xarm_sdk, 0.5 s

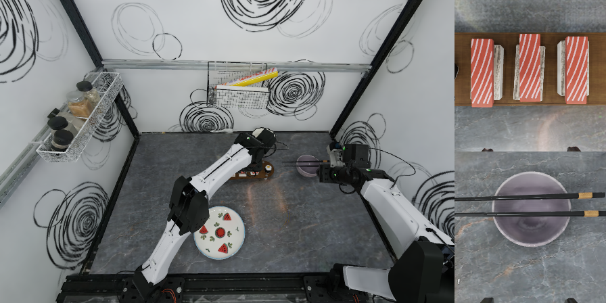R 365 -334 165, 62 -2 -79, -3 -100 0, 50. L 409 -24 143, 42 3 -91, 7 -100 0, 50. Camera -57 67 800, 64 -2 -77, -1 -100 1
right.set_servo_cartesian([365.3, -334.0, 165.3, -179.7, -38.1, -2.0])
right.set_gripper_position(462)
left.set_servo_cartesian([408.8, -23.8, 142.7, 180.0, -24.7, 3.9])
left.set_gripper_position(465)

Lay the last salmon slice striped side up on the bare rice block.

finish()
